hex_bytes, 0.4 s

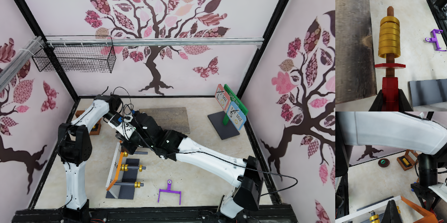R -189 577 354, -83 44 34, 38 -1 93, 0. L -163 756 491, 70 68 -22, -10 -20 -97, 20. Camera 889, 0 77 64, 100 0 0

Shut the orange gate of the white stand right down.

5A289B74F8097C57FDFFF800800800800800800FFF
